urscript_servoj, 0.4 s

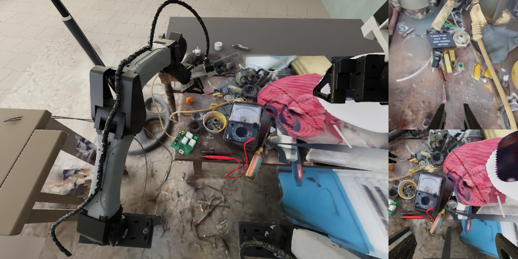R joints -12 77 98 -83 -6 -12, 279 -274 323, 49 0 -87, 1 -100 1, 93. L joints -14 148 130 -57 37 65, 509 3 53, 6 -64 -77, -99 -10 1, 23. Camera 61 -4 564, 45 5 -89, 6 -100 -2
servoj([-0.2121, 1.3373, 1.7111, -1.4399, -0.0981, -0.2015]) # right
rq_move(0) # right
servoj([-0.2375, 2.5811, 2.2620, -0.9964, 0.6484, 1.1414]) # left
rq_move(193) # left

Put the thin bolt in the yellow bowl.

servoj([-0.2477, 2.6546, 2.2691, -0.8984, 0.6281, 1.0823]) # left
rq_move(196) # left
